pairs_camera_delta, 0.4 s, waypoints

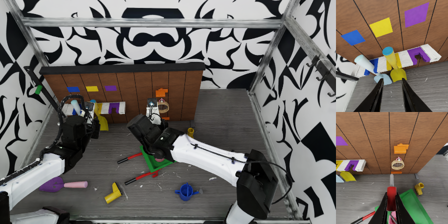R -54 35 783, -4 -35 94, 100 -2 4, 16. L -319 26 846, -7 -49 87, 96 20 19, 40. Camera 870, 2 -63 -78

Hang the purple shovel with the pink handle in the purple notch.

R: grip=-14 | L: position x=-15 y=+41 z=-8 rotation rx=-20.4 ry=-9.1 rz=+22.7 grip=+5
